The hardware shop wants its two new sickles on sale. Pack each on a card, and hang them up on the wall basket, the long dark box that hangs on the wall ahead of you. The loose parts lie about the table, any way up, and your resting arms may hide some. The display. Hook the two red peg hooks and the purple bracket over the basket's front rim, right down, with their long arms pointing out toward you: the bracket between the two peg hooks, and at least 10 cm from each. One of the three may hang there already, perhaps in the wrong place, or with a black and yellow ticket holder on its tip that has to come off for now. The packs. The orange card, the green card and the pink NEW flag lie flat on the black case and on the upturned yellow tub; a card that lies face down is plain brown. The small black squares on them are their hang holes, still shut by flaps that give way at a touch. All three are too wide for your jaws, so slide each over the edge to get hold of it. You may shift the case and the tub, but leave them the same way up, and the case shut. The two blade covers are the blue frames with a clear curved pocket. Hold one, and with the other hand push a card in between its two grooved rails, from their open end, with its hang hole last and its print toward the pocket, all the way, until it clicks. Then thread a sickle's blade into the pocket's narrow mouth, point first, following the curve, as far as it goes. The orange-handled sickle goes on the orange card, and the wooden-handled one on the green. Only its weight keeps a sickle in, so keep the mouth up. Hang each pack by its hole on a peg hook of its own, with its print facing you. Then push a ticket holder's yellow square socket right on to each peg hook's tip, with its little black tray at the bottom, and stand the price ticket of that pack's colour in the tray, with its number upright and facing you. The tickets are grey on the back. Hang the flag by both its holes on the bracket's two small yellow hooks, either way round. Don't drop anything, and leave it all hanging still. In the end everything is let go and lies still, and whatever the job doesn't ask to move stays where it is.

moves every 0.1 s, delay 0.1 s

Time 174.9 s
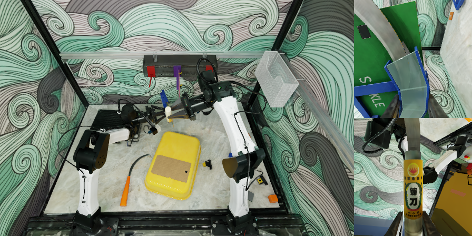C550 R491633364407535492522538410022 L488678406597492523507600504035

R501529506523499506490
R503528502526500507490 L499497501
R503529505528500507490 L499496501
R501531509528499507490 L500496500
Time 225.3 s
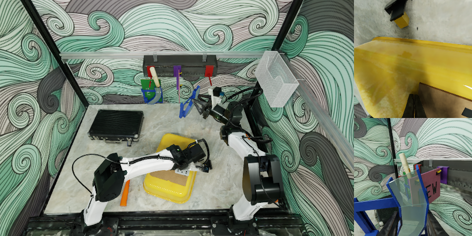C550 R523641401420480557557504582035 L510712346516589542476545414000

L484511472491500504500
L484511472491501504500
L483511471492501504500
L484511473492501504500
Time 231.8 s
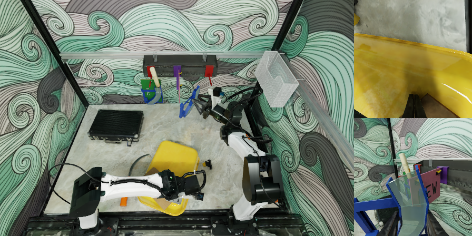C550 R523641401420480557557504582034 L501712316515592537475540412000

L489504482497501502500
L489504484498501502500
L489504486
L490504488
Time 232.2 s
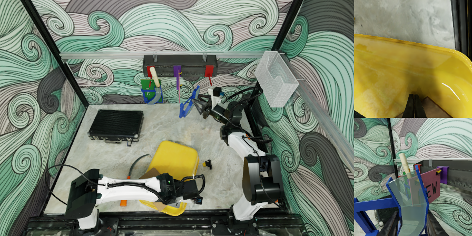C550 R523641401420480557557504582034 L499712312515592537474539412000

L491504488
L491504489
L491504489
L492504492
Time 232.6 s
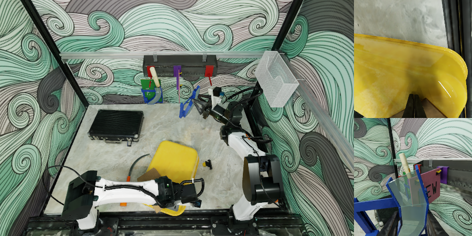C550 R523641401420480557557504582034 L498712309516592536474539412000

L494504495
L495504497
L495504497
L495504497
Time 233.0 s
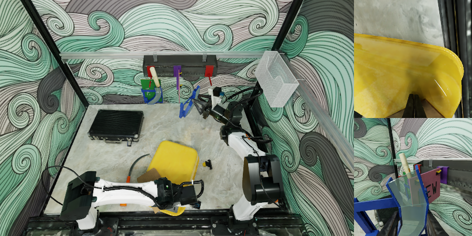C550 R523641401420480557557504582034 L498712309516592536474539412000

L495504497
L495504497
L495504497
L495507500
L495509504498499502500
L496511508
L497512512
L499511516
L500511521
L501511526
L502511530502500502500
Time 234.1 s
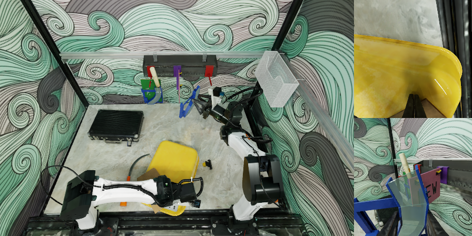C550 R523641401420480557557504582034 L498712309516594531474535410000

L503512532504500503500
L504512533505500503500
L505512535505499503500
L504512536505499503500
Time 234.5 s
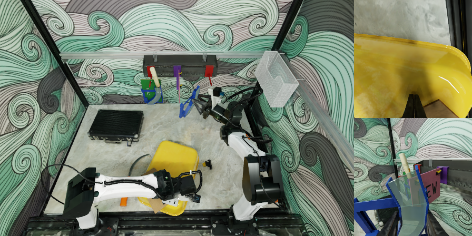C550 R523641401420480557557504582034 L498712314516594530474534410000

L504512537505499502500
L505512537505499502500
L505512536505499502500
L506512536505499502500
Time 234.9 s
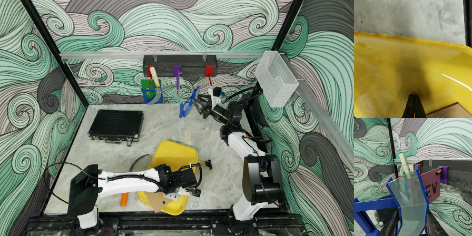C550 R523641401420480557557504582034 L499712319515594530474533409000

L505512536505499502500
L505512537505499502500
L505512537505499502500
L505511537505500502500
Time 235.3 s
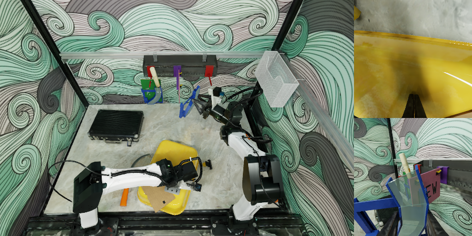C550 R523641401420480557557504582034 L500712325515594531474534410000

L505511537505500502500
L506511537505500502500
L500500500500500500500
L500500500
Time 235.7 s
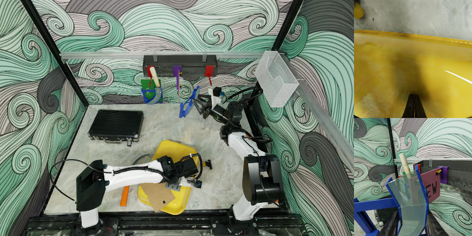C550 R523641401420480557557504582034 L500712328514594530473533409000

L497501498
L499501502
L499501503
L499501503
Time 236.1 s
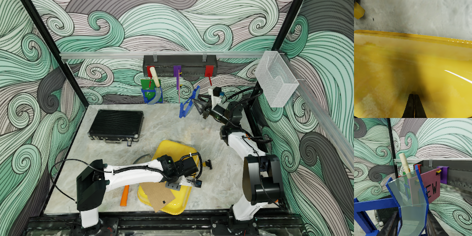C550 R523641401420480557557504582034 L500712327515594530474533409000

L499489500
L499477497
L497472484502499501500
L497467475505499501500
L503468482507499497500
L503469482509498495500
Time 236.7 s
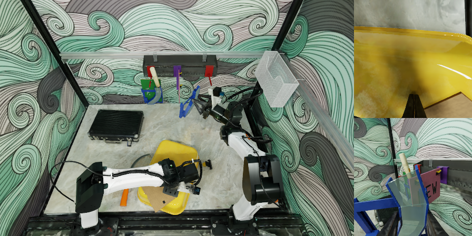C550 R523641401420480557557504582034 L496710315506597524468525409000

L502474483510496495500
L501478483511496495500
L499483476511496497500
L497486475511496497500
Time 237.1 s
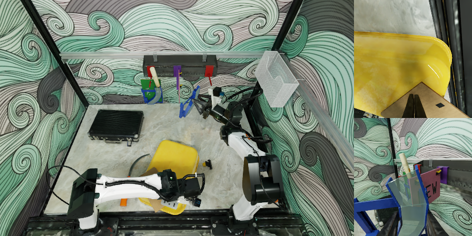C550 R523641401420480557557504582034 L494707305505596527467527410000

L498485478511495497500
L498491479510495496500
L499497480510495495500
L501497490509495495500
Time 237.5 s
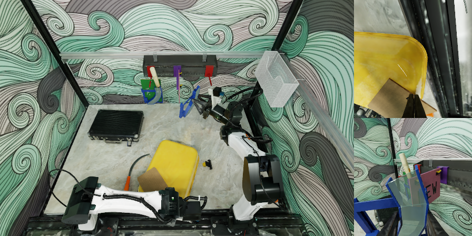C550 R523641401420480557557504582034 L491708294501595531466529411000

L506504500508496493500
L511509509507496492500
L513511511507497492500
L517510512507498491500
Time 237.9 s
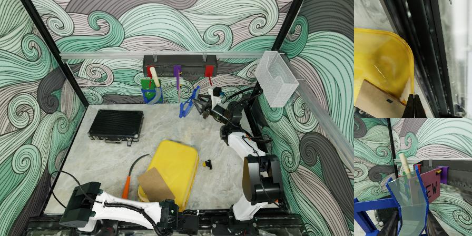C550 R523641401420480557557504582034 L487714289497595533467530410000

L520509512507499490500
L519510512506499491500
L519509512506499492500
L520506512506499492500
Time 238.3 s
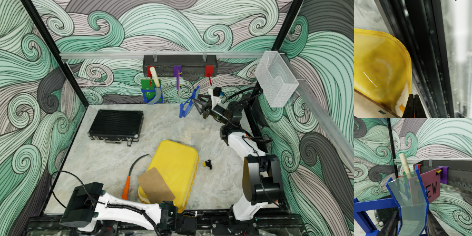C550 R523641401420480557557504582034 L487718289499594533468531410000

L519505512506499493500
L517505512506499493500
L517505512506499493500
L516506512506499493500
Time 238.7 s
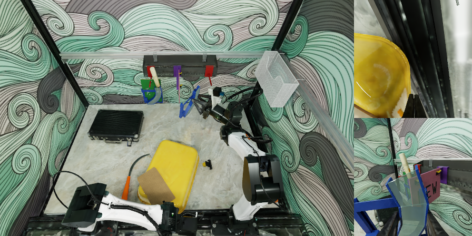C550 R523641401420480557557504582034 L488720289499594533468531410000

L517503512506499493500
L517500512506499493500
L517498512506499493500
L516497512506499494500
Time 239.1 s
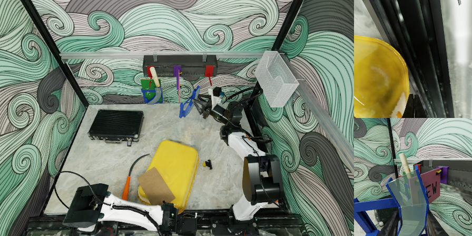C550 R523641401420480557557504582034 L488722289500594533468531410000

L515497512506500494500
L513497510506500495500
L511496508504499496500
L507497505503500497500
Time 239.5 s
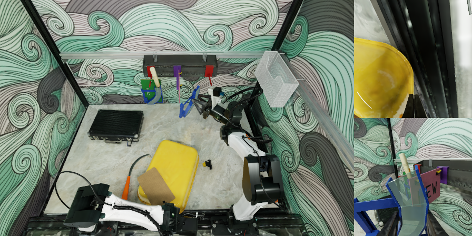C550 R523641401420480557557504582034 L491722291503593537469536412000

L505497503
L504496501
L503497499
L502497499
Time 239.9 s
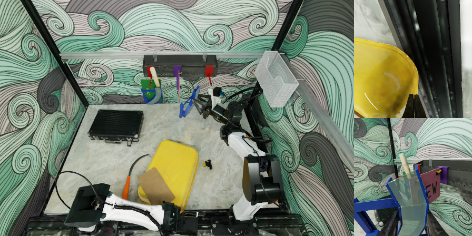C550 R523641401420480557557504582034 L492722292504592539470538412000

L501498499
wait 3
L500499502
L501499505
L502499507
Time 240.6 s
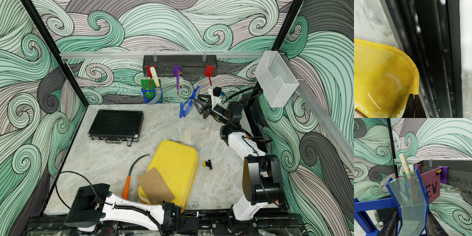C550 R523641401420480557557504582034 L493722292505592539471538412000

L503499506
L504500506
L504500506
L504501507
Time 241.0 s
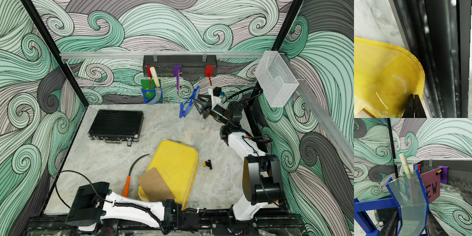C550 R523641401420480557557504582034 L494721295505592538471538412000

L504502509
L504503509
L504503509
L504503509499501502500
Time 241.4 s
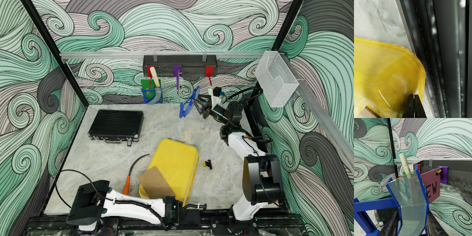C550 R523641401420480557557504582034 L495720297505592538471538412000

L504503509
L504503509
L504504509
L504504508
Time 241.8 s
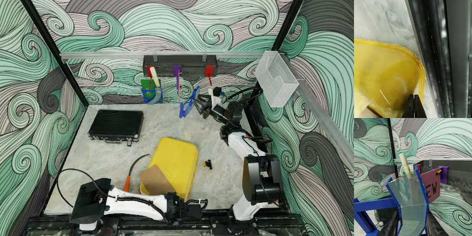C550 R523641401420480557557504582034 L496720300505593538472537412000

L503504509
L503504509
L503504509
L504504509
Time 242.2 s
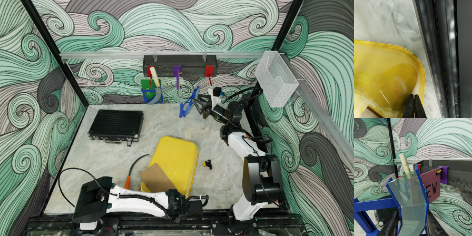C550 R523641401420480557557504582034 L497720302504593537472537412000

L504504509
L504503509
L504503509
L504503509
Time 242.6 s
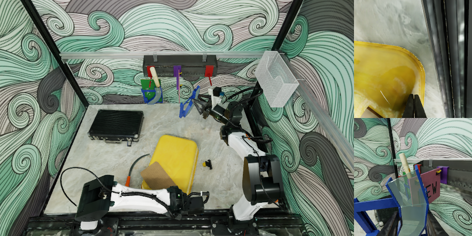C550 R523641401420480557557504582034 L499720305504593537471537412000

L504504510
L503504510
L503504510
L503504510
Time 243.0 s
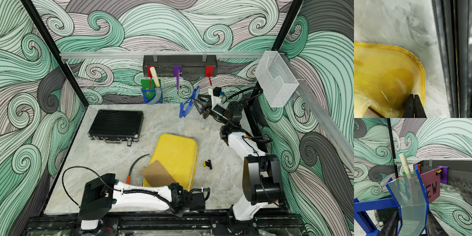C550 R523641401420480557557504582034 L500720307504593537471537411000

L504504509
L504504509
L504504510
L504504510
